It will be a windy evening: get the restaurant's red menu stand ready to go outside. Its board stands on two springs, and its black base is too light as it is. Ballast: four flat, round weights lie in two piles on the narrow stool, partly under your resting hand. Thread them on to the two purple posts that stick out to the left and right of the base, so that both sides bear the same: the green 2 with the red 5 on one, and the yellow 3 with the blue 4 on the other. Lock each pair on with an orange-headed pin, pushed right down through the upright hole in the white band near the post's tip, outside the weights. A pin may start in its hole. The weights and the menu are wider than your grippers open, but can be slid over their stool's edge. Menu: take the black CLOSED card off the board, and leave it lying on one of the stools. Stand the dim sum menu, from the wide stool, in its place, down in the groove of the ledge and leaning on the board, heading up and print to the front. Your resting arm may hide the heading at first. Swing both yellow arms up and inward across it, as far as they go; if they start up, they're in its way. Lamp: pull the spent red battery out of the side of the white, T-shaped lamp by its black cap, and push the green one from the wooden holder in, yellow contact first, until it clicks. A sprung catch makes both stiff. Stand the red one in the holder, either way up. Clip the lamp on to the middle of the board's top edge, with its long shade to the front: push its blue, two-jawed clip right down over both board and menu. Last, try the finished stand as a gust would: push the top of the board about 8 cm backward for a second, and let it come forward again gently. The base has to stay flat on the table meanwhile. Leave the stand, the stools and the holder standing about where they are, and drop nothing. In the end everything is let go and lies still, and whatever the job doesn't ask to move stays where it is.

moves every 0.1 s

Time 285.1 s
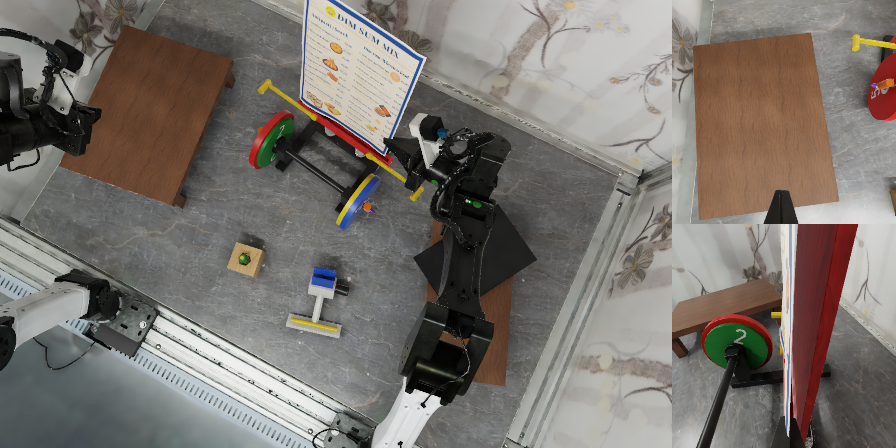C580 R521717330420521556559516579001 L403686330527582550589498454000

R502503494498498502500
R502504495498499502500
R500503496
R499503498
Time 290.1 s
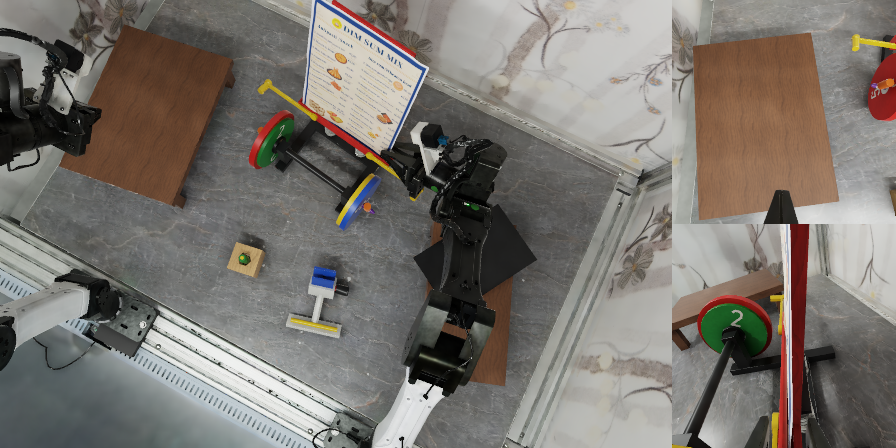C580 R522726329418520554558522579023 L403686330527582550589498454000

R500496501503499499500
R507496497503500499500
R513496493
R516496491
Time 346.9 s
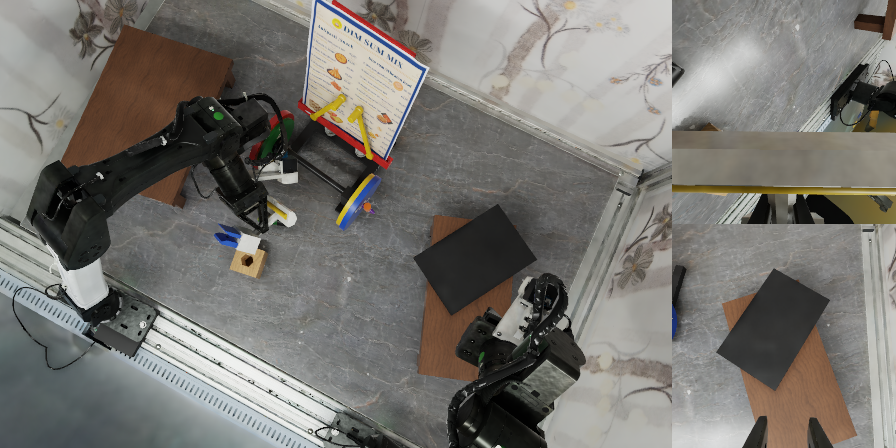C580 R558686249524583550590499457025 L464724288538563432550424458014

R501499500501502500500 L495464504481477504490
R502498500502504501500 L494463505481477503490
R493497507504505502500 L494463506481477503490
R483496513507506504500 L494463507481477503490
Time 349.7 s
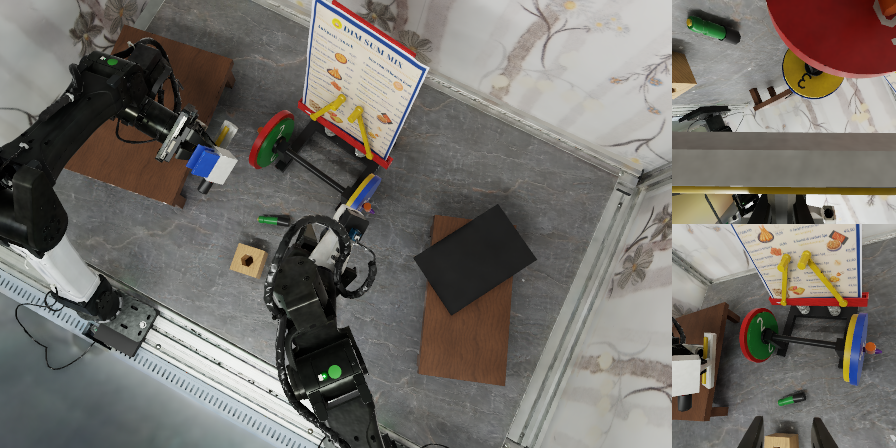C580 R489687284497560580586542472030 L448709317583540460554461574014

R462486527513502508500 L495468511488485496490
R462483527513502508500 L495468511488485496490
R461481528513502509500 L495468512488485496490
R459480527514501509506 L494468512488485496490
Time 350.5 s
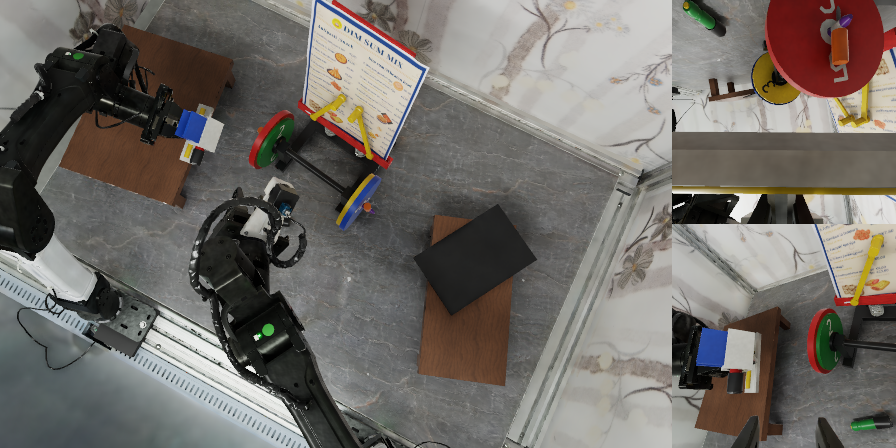C580 R462687297488547587582555482035 L442706328589539477531485594014

R460483525512501509500 L493466511490487495490
R460485524511501508500 L493467511491488495490
R459486523511500508500 L494466511493488495490
R459487522510500508500 L494464510494489494490
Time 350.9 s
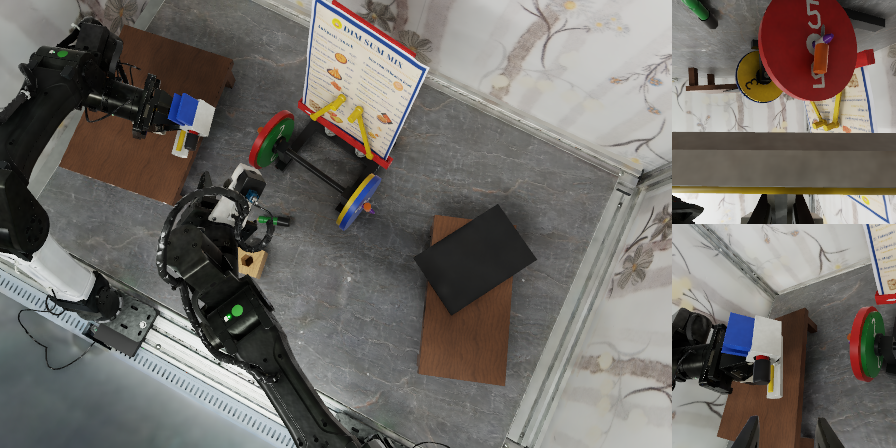C580 R449687304484540590579560487035 L438705333591539485518496598014

R463490524509500507500 L496465507496491494490
R469490526508500506500 L498467505497493494490
R475491525507501505500 L500468503498495494490
R480491522507501505500 L501468501499496494490
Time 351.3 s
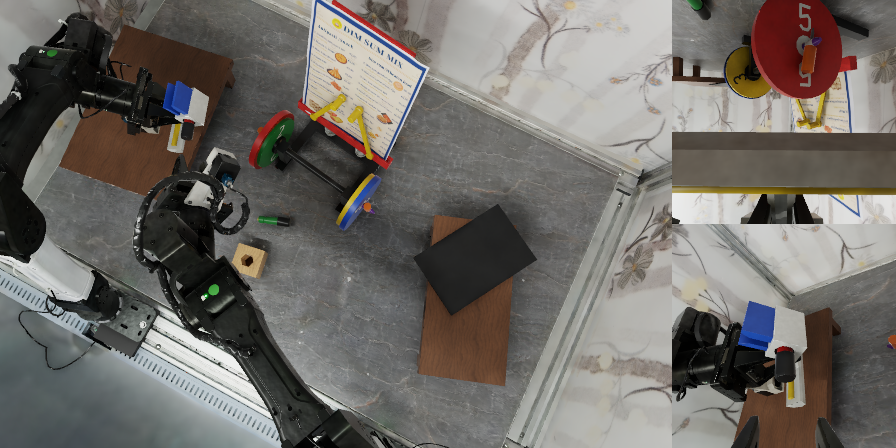C580 R440688311482536592577563491035 L436703336591539489510504599014

R485491515506501504500 L501468500501497494490
R490492513505501503500 L502468499503498493490
R494491513504501503500 L503468498504499493490
R496491514504501503500 L504468497505500493490
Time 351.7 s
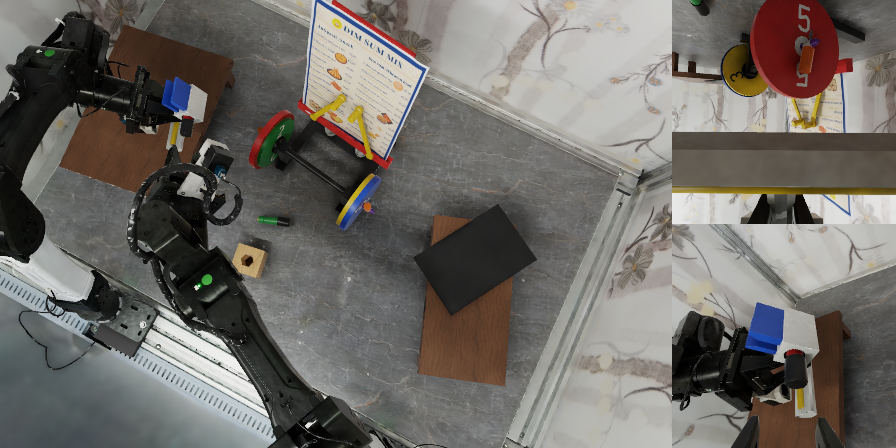C580 R437688314481533592576565492035 L436703337592539490508506599014

R497493514503501502500 L504469497505500493490
R497495514503501502500 L504469497505500493490
R499496514503501501500 L503472497505501494490
R501498515 L503480498504501495490
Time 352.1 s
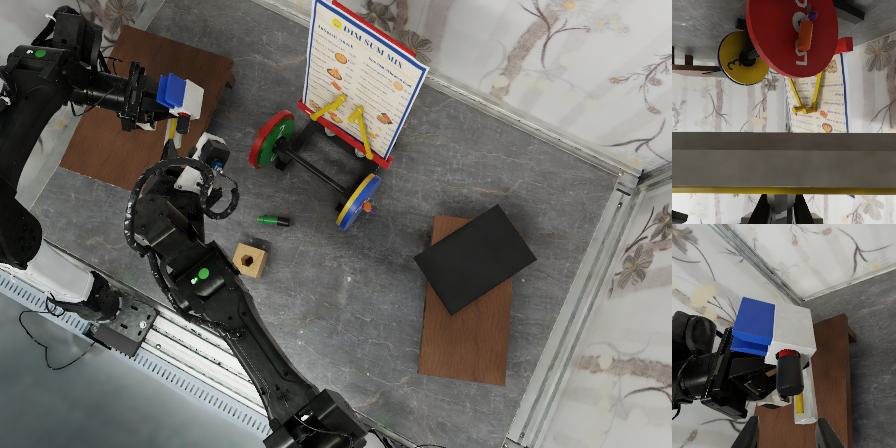C580 R436687317481532593575566492035 L436696336593535492508501600014

R501497512 L502492499
R499496509 L501501498
R499496506 L500504499
R498495506 L500504499
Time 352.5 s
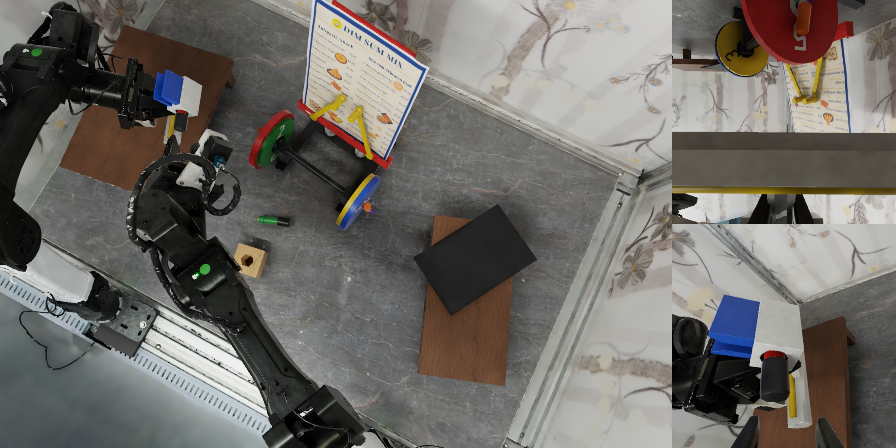C580 R437687318482532593575566492035 L436694336594533492508500600014

R498496506 L500504499
R498496506 L500504499
R498497505 L500504499
R499497503 L500504499
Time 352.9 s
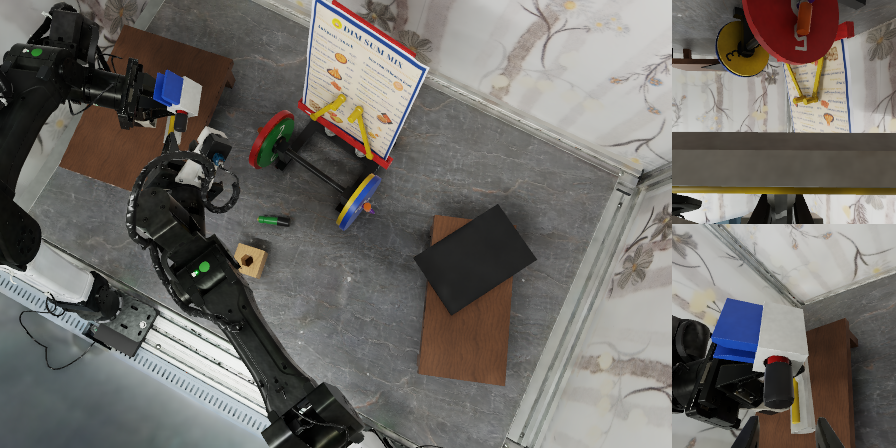C580 R436687319482531593575566492035 L436694336594533492508500600014

R499498501 L500504499
R500498500 L500504500
L500503500
L500502500
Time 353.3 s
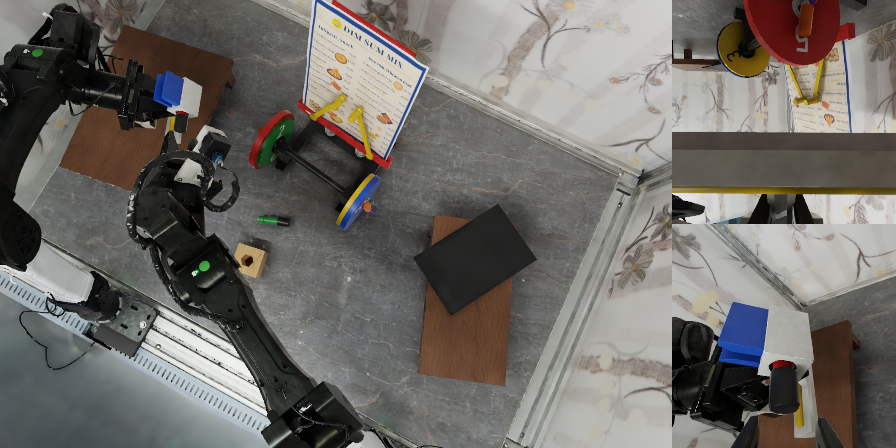C580 R436686320482530594575566493035 L436695336594533492508501600014

L500502500
L500502500
L500502501
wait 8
R500501506
R499502511
R498502515
R497505512
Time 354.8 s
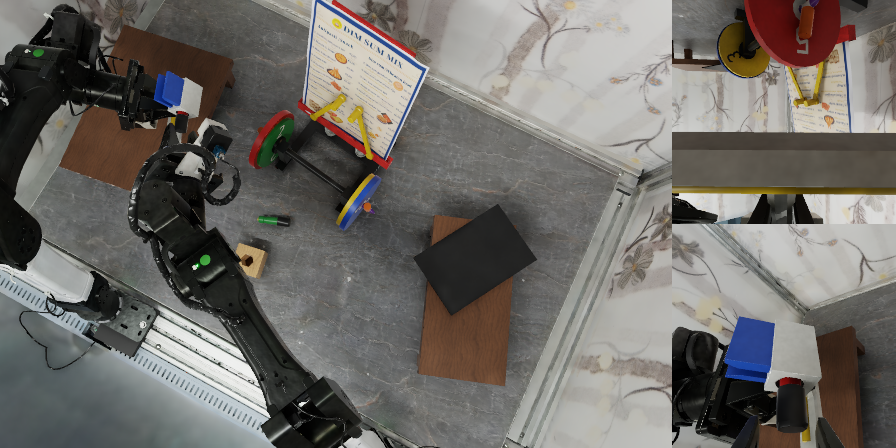C580 R437685323482528594574567494035 L436695336594533492508501600014

R497508509
R496509507498500498500
R496507509
R497508510
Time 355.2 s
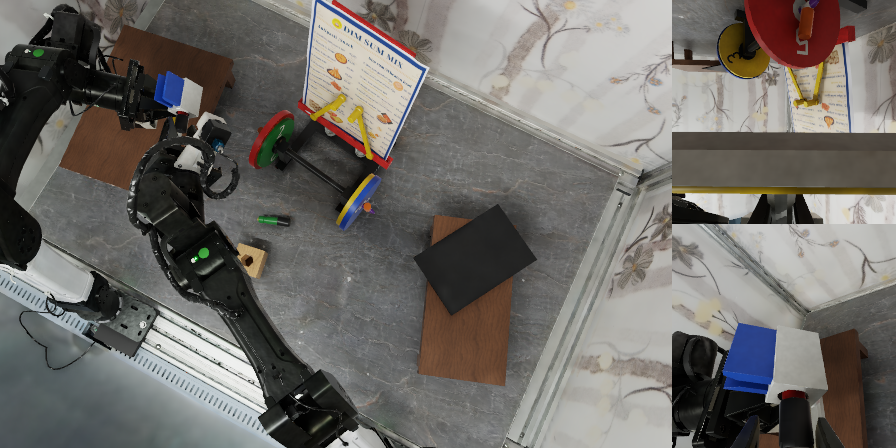C580 R436685325482528594573568494035 L436695336594534492508501600014

R498508510
R499509508
R498508505
R498508502
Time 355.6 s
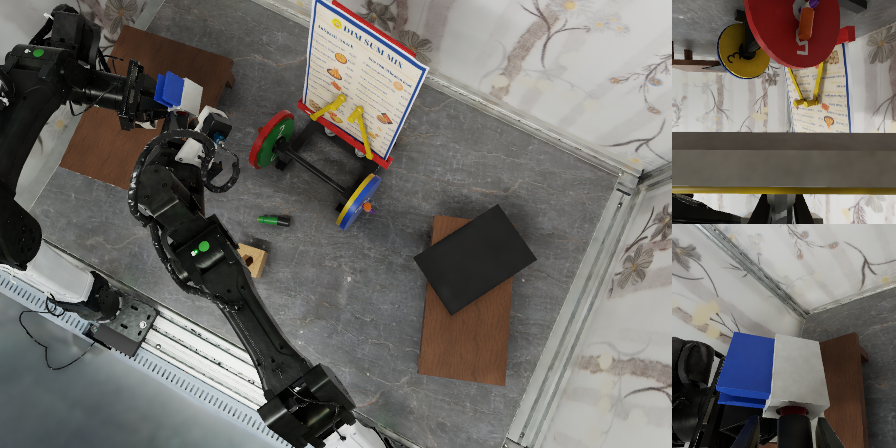C580 R436685327483528594574567493035 L436695336594534492508501600014

R497508501
R497508501
R497508501
R498507501
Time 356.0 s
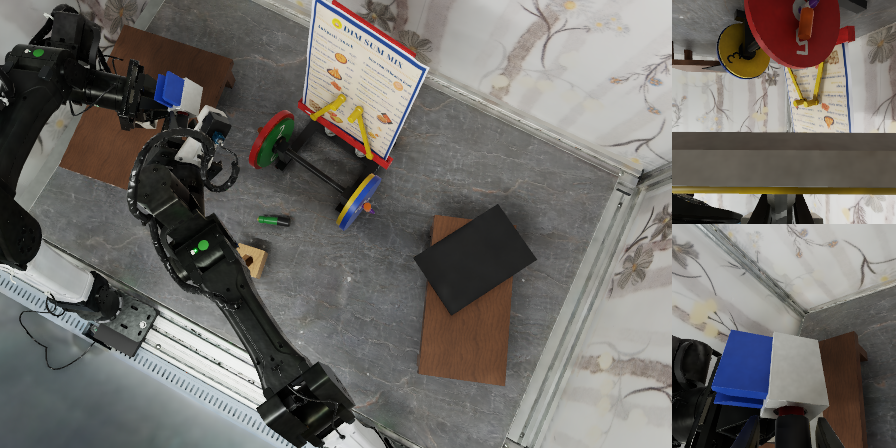C580 R436686328483529594574567493035 L436695336594534492508501600014

R498505500499500499465
R499502500500500500465
R499499500501500501481
R499499500501500501481
R499499500501500501481
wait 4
R493501495499498500490 L499500504501499500490
R486502489499496500490 L497501507502498500490
R483503486498495500490 L497501510503498500490
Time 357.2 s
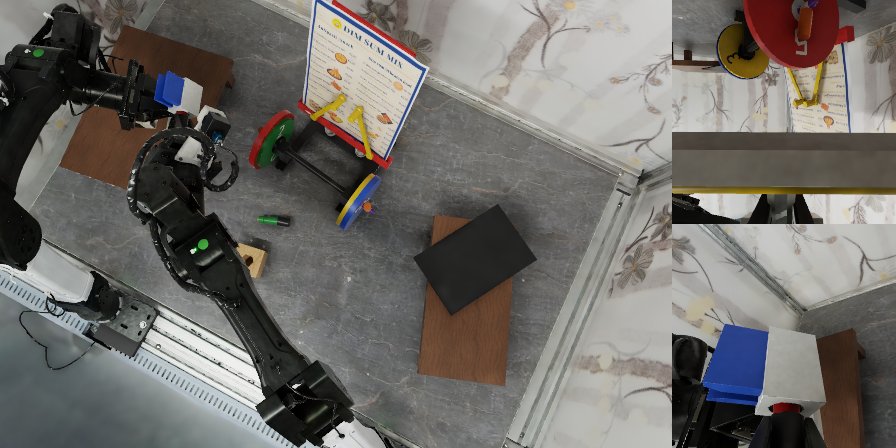C580 R436688328483530594574566493020 L436695336594534492508501600014

R479504482497493499490 L496502512503497500490
R476505478496492499490 L495502514503497500490
R473506474495491498490 L494502517504496501490
R470507470495490498490 L494502518504496501490
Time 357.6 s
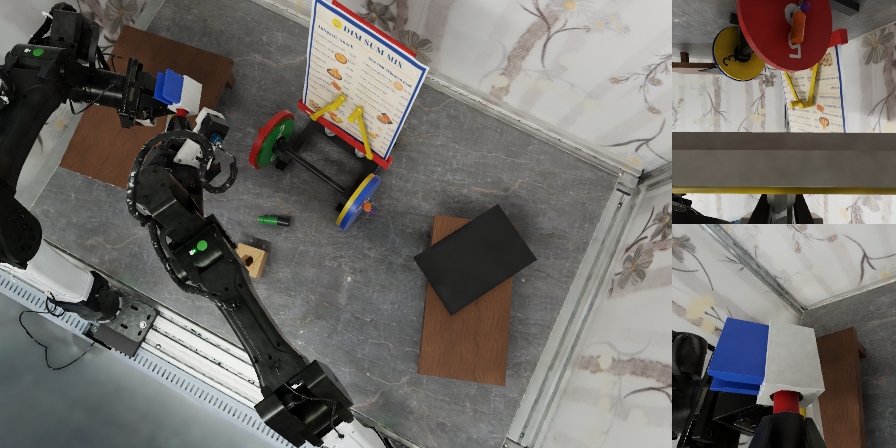C580 R434689327482530594575566493020 L435697338594535494506500600014

R470505469495489498490 L495500516505497500490
R473501469495489499490 L499497511504498499490
R475499470495489500490 L501494507504499498490
R477498469496490500490 L502493504503500498490
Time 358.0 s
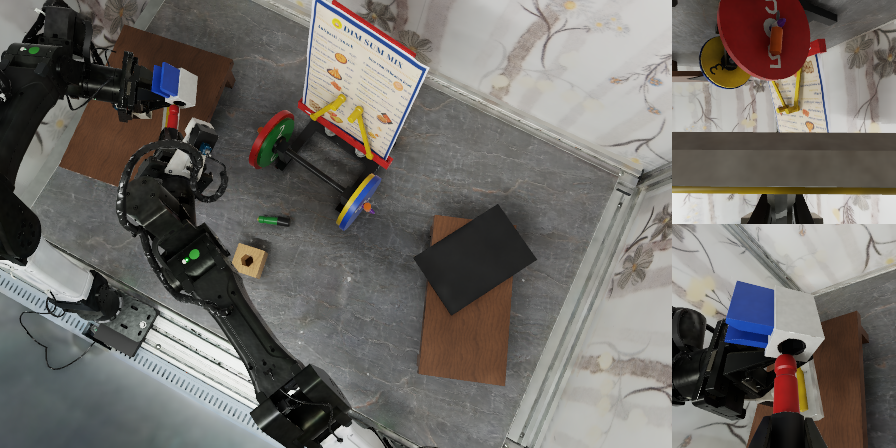C580 R431691323479532592576565494020 L433698342593536498503497600014

R483496472496492500490 L502493502
R498487478499497501490 L503493499
R507478482 L504494496500501498490
R512474483503503503490 L505495493499502498490
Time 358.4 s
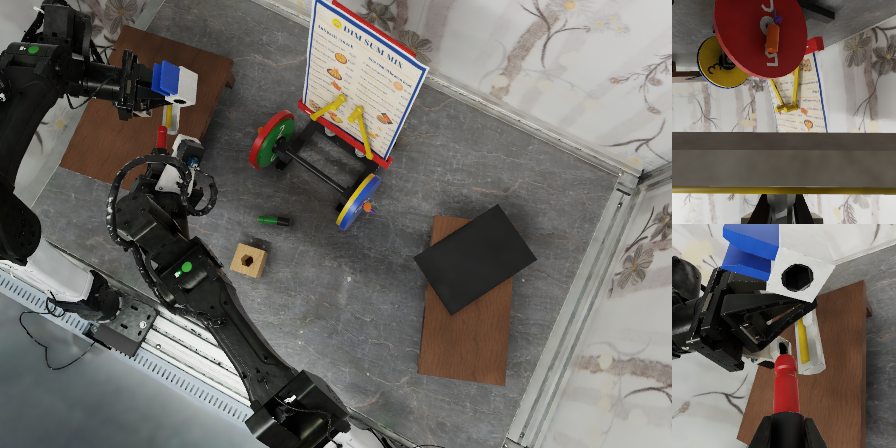C580 R425697317473538589578562497020 L434697343593536499503496600014

R514471485504504504490 L505495491498502498490
R516471486505506505490 L505494488497503498490
R517472488505507505490 L505494486497503498490
R514472490505507505490 L504494486497503498490
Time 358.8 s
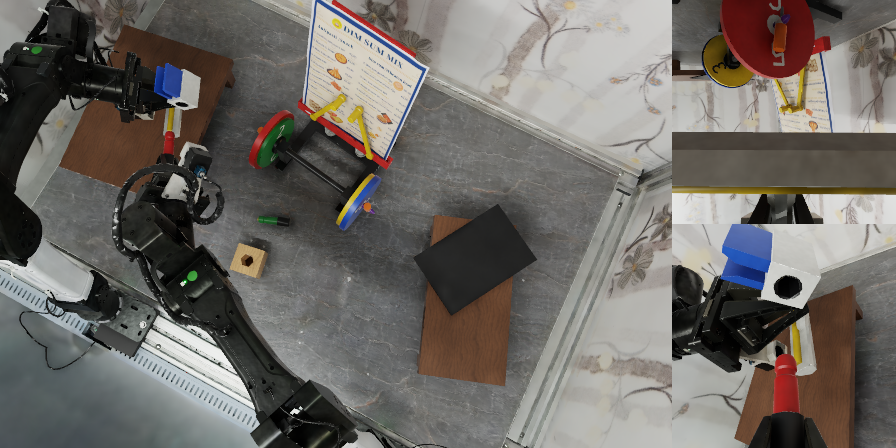C580 R429695314476537590578563495020 L435698341593536496505498600014

R513472493506507505490 L504493487497503498490
R513473493505506505490 L504492487497502498490
R515474493505506504490 L504492487498502497490
R513474494504505504490 L504491489498502497490
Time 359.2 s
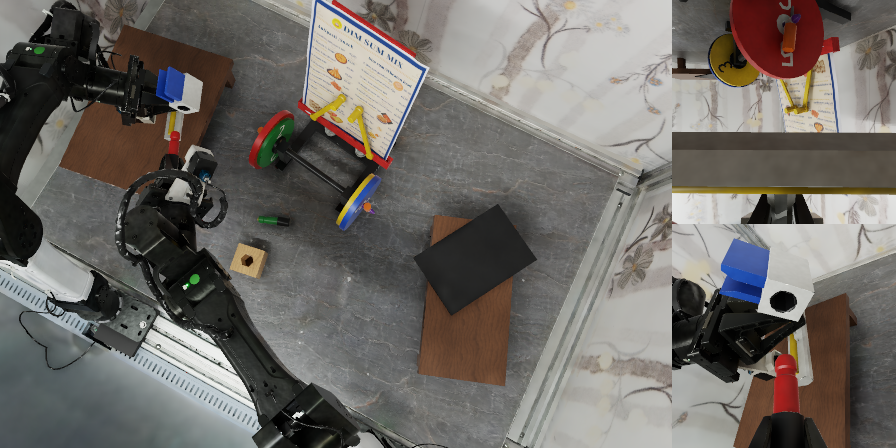C580 R431694313479535591577563494020 L435698339593536494506500600014

R514473495505506504490 L503491488498502497490
R514474497505506505490 L503491487498502497490
R513475497504505504490 L503491488498502497490
R512476496504504504490 L502491489499502497490
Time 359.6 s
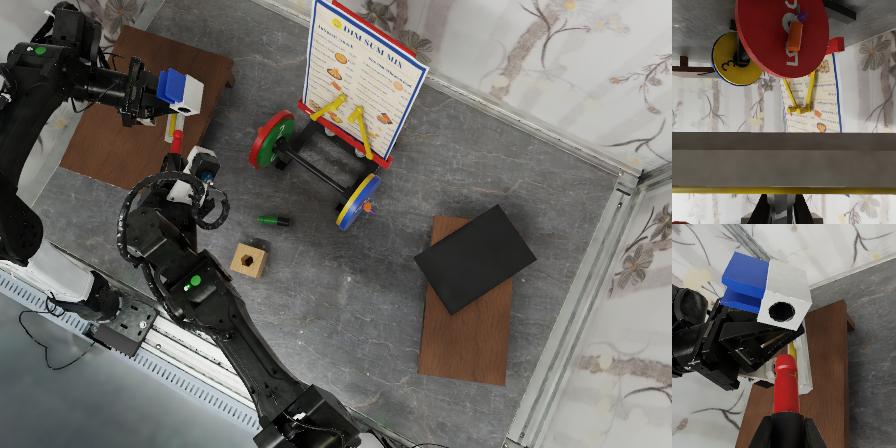C580 R432694314481533593577564493020 L436698338593536493507501600014

R510476495503503504490 L502491490499502497490
R509477495503503504490 L502491491
R509477495503503504490 L502491492
R509477495503503504490 L502491492
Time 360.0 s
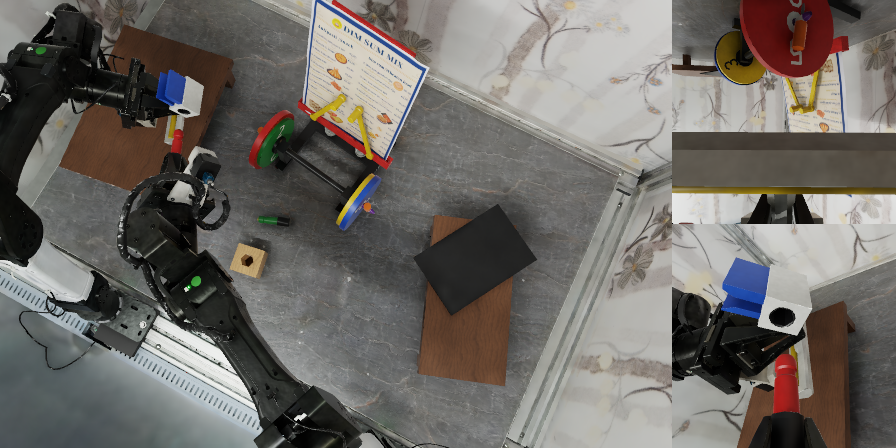C580 R432692313482532593576565493020 L436698338593535492508502600014

R508480496503503503490 L502491493
R505487497502502502490 L501492495
R502498499 L500494496
R500506501 L500497498
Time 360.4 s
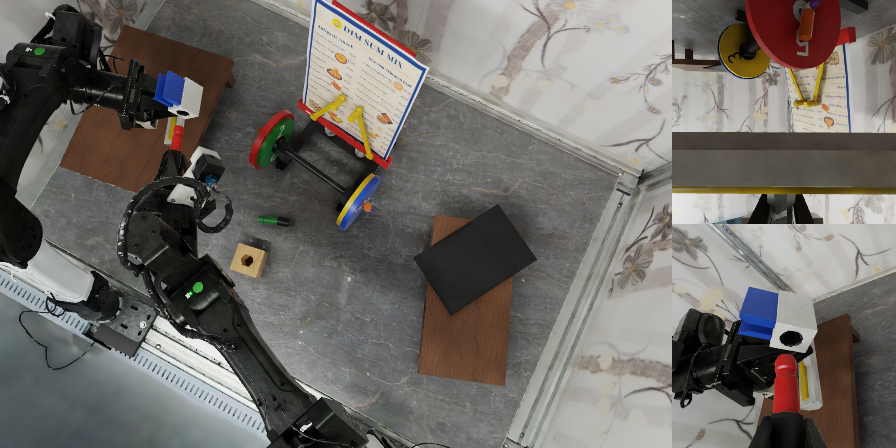C580 R434686312483528594574567493020 L436696336594534491509502600014

R499507501
R499506501
R499505501
R499505501
R498505500
R498505500
R499505501
R499504501
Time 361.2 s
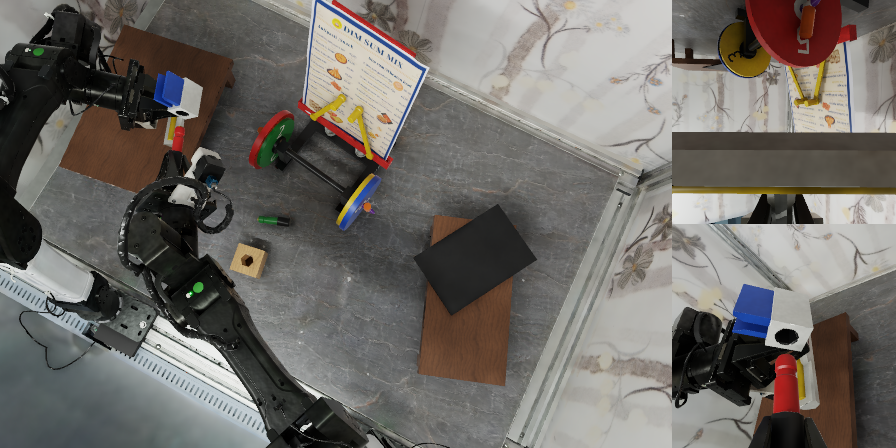C580 R434687312483529594574567493020 L436695336594533491509502600014

R499503501
R499503501
R499503501
R498503501
R498503501
R499503501
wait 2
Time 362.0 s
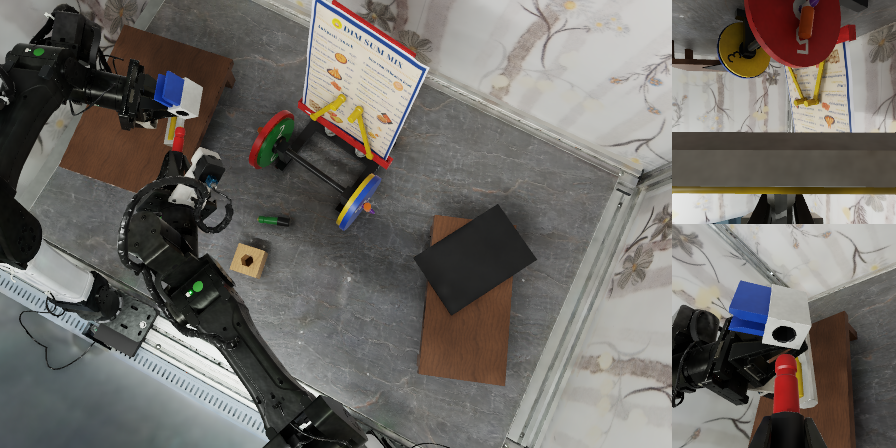C580 R434688312483529594574567493020 L436695336594533491509501600014

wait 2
R500510489493500501490
R502520478486501501490
R503522477485501501490
R506520474481502503490
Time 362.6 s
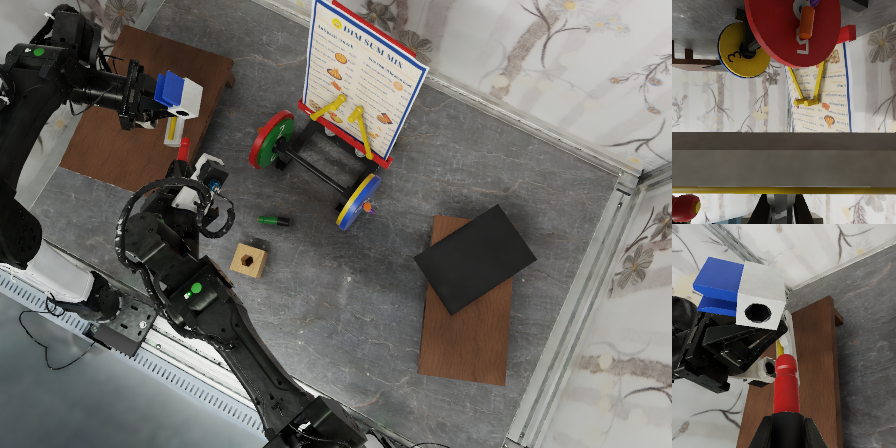C580 R435693310484537592574566486020 L436695336594533491509501600014

R511514473479503506490
R514508472476504508490
R515500472476504510490
R514497472476505511490
